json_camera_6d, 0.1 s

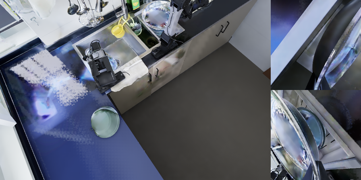R 305 -527 1177, -56 17 81, 79 42 45, 8. L -263 -165 1177, -26 19 95, 30 -92 27, 8. Camera 1006, -6 -37 -93
{"right": {"position": [0.305, -0.527, 1.177], "rotation": [0.265, -0.891, 0.369, 0.785, 0.421, 0.453], "gripper": 0.008}, "left": {"position": [-0.263, -0.165, 1.177], "rotation": [-0.919, -0.349, -0.185, 0.295, -0.918, 0.265], "gripper": 0.008}}

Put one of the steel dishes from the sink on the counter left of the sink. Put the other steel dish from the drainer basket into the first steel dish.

{"right": {"position": [0.305, -0.527, 1.177], "rotation": [0.266, -0.891, 0.369, 0.785, 0.422, 0.453], "gripper": 0.000}, "left": {"position": [-0.263, -0.165, 1.177], "rotation": [-0.919, -0.349, -0.185, 0.295, -0.918, 0.265], "gripper": 0.000}}
